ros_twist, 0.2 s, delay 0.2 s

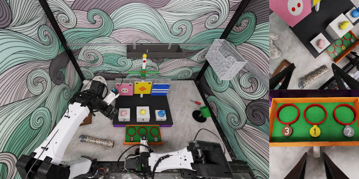R 105 6 18, 57 0 -82, -1 -100 0, 44. L 285 199 213, 34 -29 -89, -64 -77 0, 96. Camera -55 59 792, 65 0 -76, 0 -100 0

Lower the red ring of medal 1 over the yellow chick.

right_twist: {linear: {x: 0.000, y: 0.000, z: 0.000}, angular: {x: 0.00, y: 0.00, z: 0.00}}
right_gripper: {position: 0.044}
left_twist: {linear: {x: 0.000, y: 0.000, z: 0.000}, angular: {x: 0.00, y: 0.00, z: 0.00}}
left_gripper: {position: 0.097}
